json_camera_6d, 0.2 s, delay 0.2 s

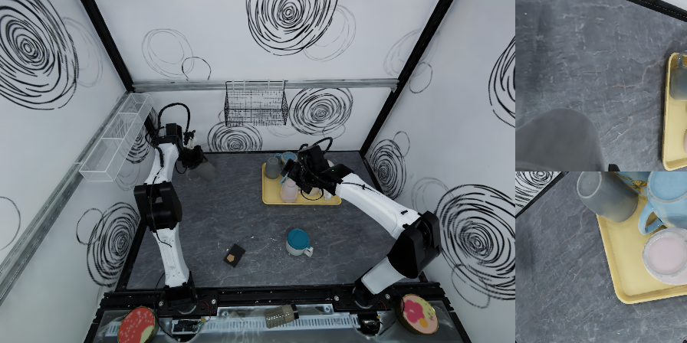R 131 20 829, -35 1 94, 78 56 29, 94. L -240 -49 945, 43 16 89, 86 -36 -35, 12. Camera 875, 0 -65 -76
{"right": {"position": [0.131, 0.020, 0.829], "rotation": [0.519, -0.830, 0.206, 0.779, 0.558, 0.287], "gripper": 0.094}, "left": {"position": [-0.240, -0.049, 0.945], "rotation": [-0.267, -0.919, 0.291, 0.863, -0.362, -0.352], "gripper": 0.012}}

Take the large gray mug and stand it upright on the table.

{"right": {"position": [0.140, 0.040, 0.841], "rotation": [0.480, -0.862, 0.164, 0.875, 0.484, -0.018], "gripper": 0.095}, "left": {"position": [-0.298, -0.024, 0.973], "rotation": [-0.192, -0.901, 0.388, 0.954, -0.264, -0.140], "gripper": 0.000}}
